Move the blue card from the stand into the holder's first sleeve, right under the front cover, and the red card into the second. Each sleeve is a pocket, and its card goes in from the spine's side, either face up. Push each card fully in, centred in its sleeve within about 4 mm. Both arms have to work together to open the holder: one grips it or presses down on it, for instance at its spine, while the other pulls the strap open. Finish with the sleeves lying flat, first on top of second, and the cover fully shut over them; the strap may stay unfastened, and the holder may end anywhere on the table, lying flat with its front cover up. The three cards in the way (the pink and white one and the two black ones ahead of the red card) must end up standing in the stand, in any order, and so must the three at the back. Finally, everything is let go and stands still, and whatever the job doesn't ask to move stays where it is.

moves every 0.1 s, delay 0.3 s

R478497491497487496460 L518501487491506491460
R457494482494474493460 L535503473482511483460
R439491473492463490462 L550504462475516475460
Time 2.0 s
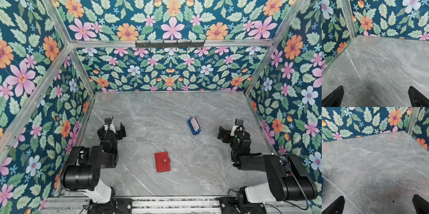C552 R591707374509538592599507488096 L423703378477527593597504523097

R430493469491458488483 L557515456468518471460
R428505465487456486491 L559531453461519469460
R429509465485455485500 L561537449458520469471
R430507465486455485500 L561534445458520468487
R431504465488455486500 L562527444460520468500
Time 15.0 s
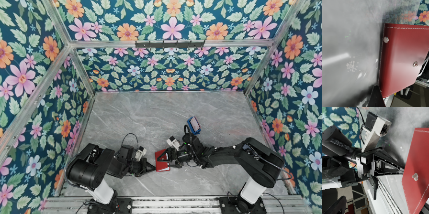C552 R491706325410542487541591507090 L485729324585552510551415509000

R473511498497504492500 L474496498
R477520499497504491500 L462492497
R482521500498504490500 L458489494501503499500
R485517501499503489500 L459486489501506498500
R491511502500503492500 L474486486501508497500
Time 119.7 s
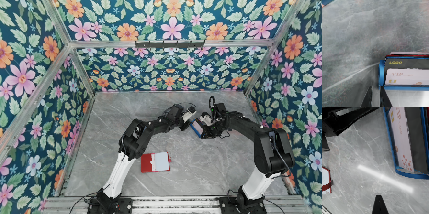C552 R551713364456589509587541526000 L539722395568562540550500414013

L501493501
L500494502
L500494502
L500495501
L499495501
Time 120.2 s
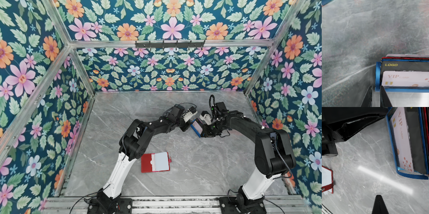C552 R551712364455589510587541527000 L540721394568561539551499414013

L499496501
L499496501
L500496501
L500496501
L500496501
L499497501
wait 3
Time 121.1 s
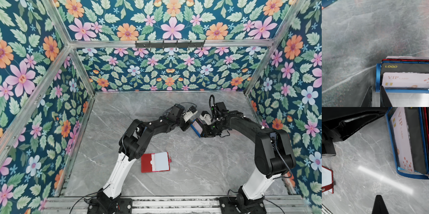C552 R551712364455589510587541527000 L540720394569561540551499414013

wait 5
L502502499
L504503499
L504503499
L503503500
L504506500
L506509501
L507511502
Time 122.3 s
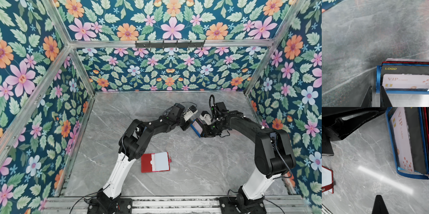C552 R551712364455589510587541527000 L541719395569560540551500414013

L507516501
L505523498497501503500
L503528495496501504500
L501531494495501504495
L500531493495501504495
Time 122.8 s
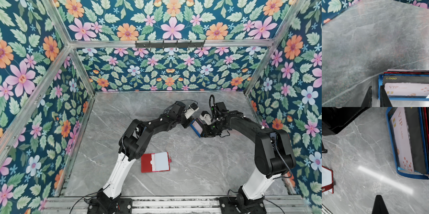C552 R551712364455589510587541527000 L543714397571556543551502414013

L500530493495501504495
L500530493495501504500
L500527494495501504500
L500517495497500502500
L500506497
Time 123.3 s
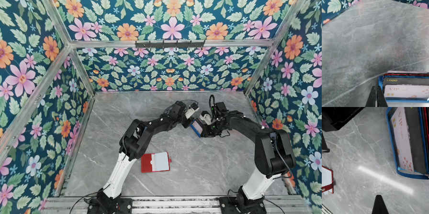C552 R551712364455589510587541527000 L543717397570558541550501414002

hold
hold
hold
hold
hold
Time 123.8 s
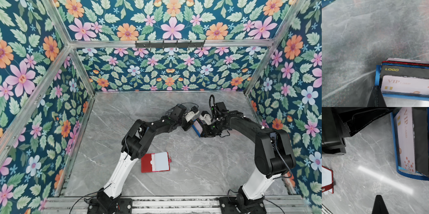C552 R551712364455589510587541527000 L543722395569561539550500413002

hold
L496497499
L494494497
L494493498
L497487501
L500480504503502498514
L502479505503504498514
L503479505503506497509
L505478504503508497500
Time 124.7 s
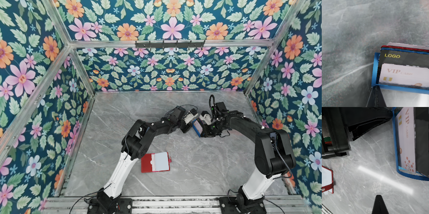C552 R551712364455589510587541527000 L542726393567563538550498413007

L504480504503507497500
L502484504502505498500
L499488503501504499500
L500488503501503499500
L500488504501503499500
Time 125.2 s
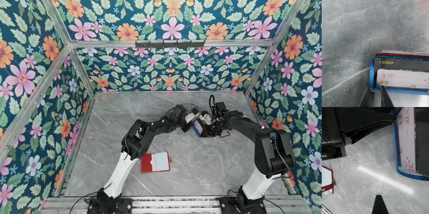C552 R551712364455589509587541527000 L543723393570562535545499411016

L499489504
L499492502
L500496500
L501496499
L502495500
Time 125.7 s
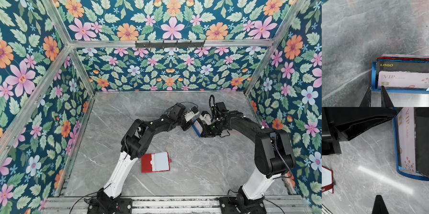C552 R551712364455589509587541527000 L543722394571561534543499410016

L502495500
L502495501
L501496501
L501496501
L501497500
L501497500
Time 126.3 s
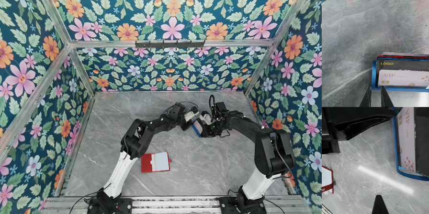C552 R551712364455589509587541527000 L543721394572562533543499410016

L500498500
L500498501
hold
hold
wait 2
L502501501
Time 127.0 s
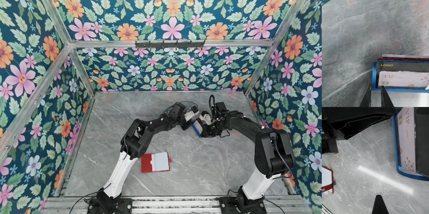C552 R551712364455589509587541527000 L543721394572561533543499410016

L503502503
L505504504
L505507504500501500500
L505514503
L504521501497501502500
L502526499496501502500
L500532496495501503500
L498535494494501504500
